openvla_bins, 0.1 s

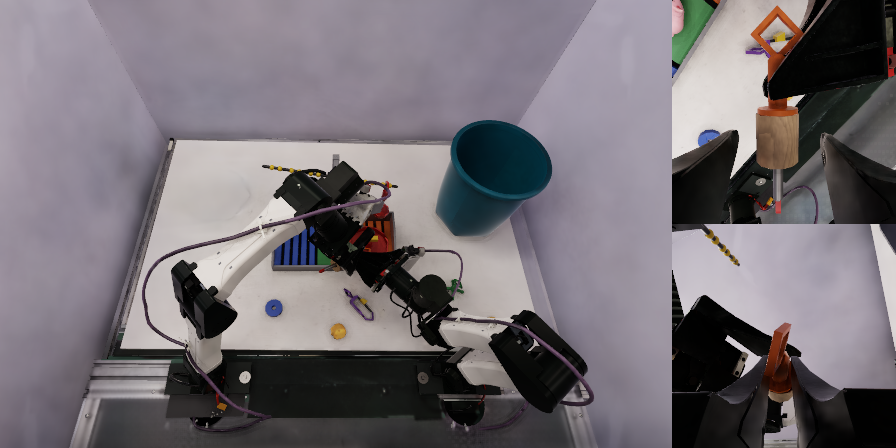R 49 75 858, -71 -65 28, -32 65 69, 15. L 12 81 826, 40 46 79, 65 46 -60, 66. Camera 987, 2 -49 -87

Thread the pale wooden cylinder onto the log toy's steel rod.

128 128 128 128 128 128 0 127 128 127 128 128 128 200
